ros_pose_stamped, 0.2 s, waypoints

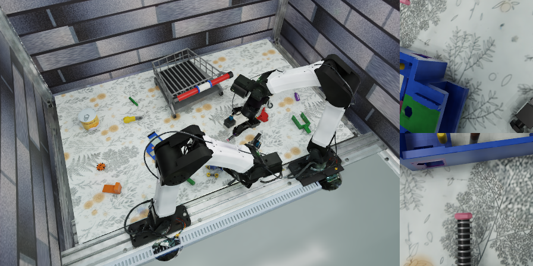R 220 -82 43, -10 44 -89, 96 27 3, 12. L 87 1 45, 60 -6 -80, -66 -59 -46, 93. Camera -344 303 955, 55 -22 -81, -38 -92 0
right_pose: {position: {x: 0.2196, y: -0.0822, z: 0.0432}, orientation: {x: -0.585, y: -0.777, z: -0.150, w: 0.176}}
right_gripper: {position: 0.0123}
left_pose: {position: {x: 0.0870, y: 0.0006, z: 0.0451}, orientation: {x: -0.842, y: 0.436, z: -0.295, w: 0.118}}
left_gripper: {position: 0.0934}

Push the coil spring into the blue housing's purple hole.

right_pose: {position: {x: 0.2041, y: -0.0729, z: 0.0392}, orientation: {x: -0.534, y: -0.806, z: -0.146, w: 0.211}}
right_gripper: {position: 0.0072}
left_pose: {position: {x: 0.0871, y: 0.0004, z: 0.0452}, orientation: {x: -0.842, y: 0.436, z: -0.295, w: 0.118}}
left_gripper: {position: 0.0940}
